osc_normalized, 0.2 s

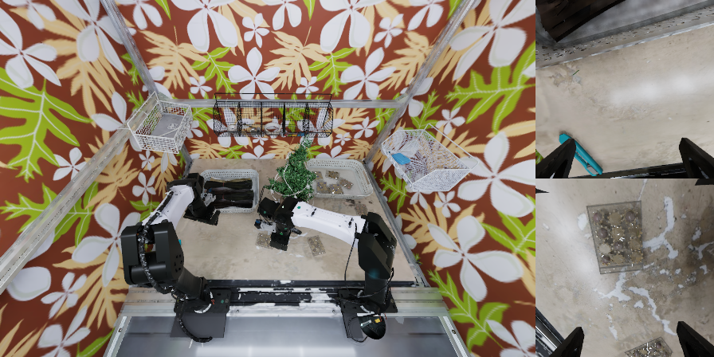R 216 9 80, 2 2 -100, 96 -30 1, 86. L 285 338 98, -1 1 -100, -25 -97 0, 90. Camera -47 67 800, 63 0 -78, 0 -100 0

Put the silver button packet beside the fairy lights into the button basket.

[0.035, 0.116, -0.011, 0.009, -0.004, 0.019, -0.89, 0.000, 0.000, 0.000, 0.000, 0.000, 0.000, -0.99]
